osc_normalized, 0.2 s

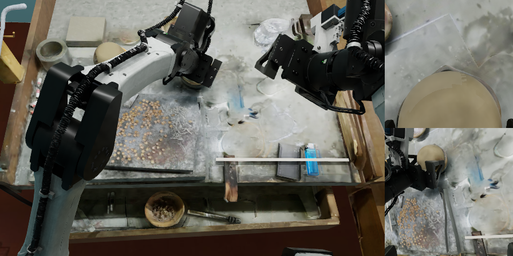R 329 -194 256, 51 31 -80, -19 -87 -46, 94. L 501 -58 62, 50 -29 -82, -49 -87 0, 93. Camera -3 -1 703, 45 -6 -89, -3 -100 6

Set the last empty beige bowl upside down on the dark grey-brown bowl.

[0.000, 0.000, 0.000, 0.000, 0.000, 0.000, -1.00, -0.008, 0.005, 0.033, 0.003, -0.002, 0.000, -1.00]
